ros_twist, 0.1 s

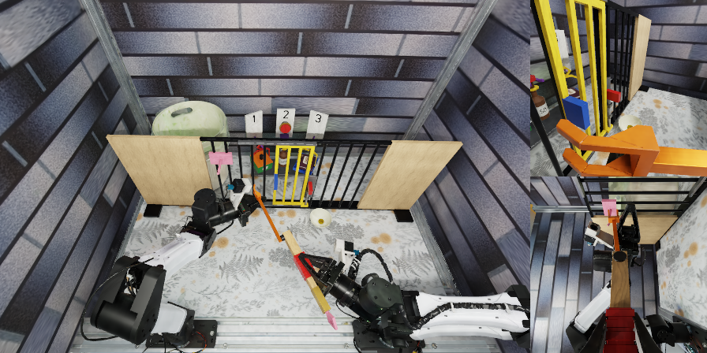R 124 -33 256, 62 78 0, 0 0 -100, 23. L 324 71 232, 43 -90 -5, -90 -43 4, 0. Camera -128 70 886, 64 -1 -77, 0 -100 1

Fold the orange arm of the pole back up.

right_twist: {linear: {x: 0.001, y: -0.006, z: 0.015}, angular: {x: 0.00, y: 0.00, z: 0.00}}
right_gripper: {position: 0.000}
left_twist: {linear: {x: 0.001, y: -0.005, z: 0.057}, angular: {x: 0.04, y: 0.14, z: 0.08}}
left_gripper: {position: 0.000}
